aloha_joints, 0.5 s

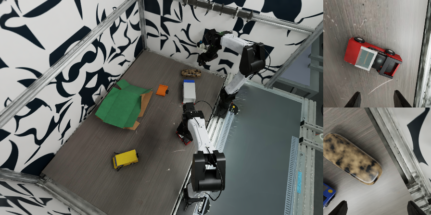R joints -42 83 64 -57 -3 -11, 231 -495 130, 23 -12 -97, -50 -87 -1, 74. L joints -62 95 69 -62 -1 34, 145 41 91, 2 -3 -100, -100 9 -3, 44. Camera 127 384 944, 22 -45 -87, -90 -44 0
[-1.081, 1.658, 1.211, -1.077, -0.011, 0.600, 0.48, -0.728, 1.447, 1.122, -0.995, -0.055, -0.199, 0.80]

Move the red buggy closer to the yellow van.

[-1.109, 1.590, 1.132, -0.981, -0.037, 0.129, 0.60, -0.728, 1.447, 1.122, -0.995, -0.055, -0.199, 0.81]
